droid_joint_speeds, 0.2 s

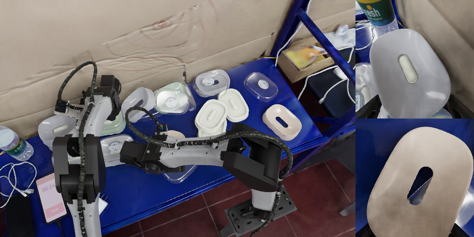R joints 51 105 67 -50 20 71, 248 -32 45, 28 -20 -94, -36 -93 9, 83. L joints -21 134 106 -60 -51 -87, 471 204 77, 30 71 -63, 92 -40 0, 91. Camera -41 45 922, 42 -17 -89, -38 -93 0

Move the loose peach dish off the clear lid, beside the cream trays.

[0.02, -0.18, 0.11, -0.21, 0.01, 0.02, 0.18, -0.01, -0.02, 0.02, -0.04, 0.00, -0.03, 0.04]
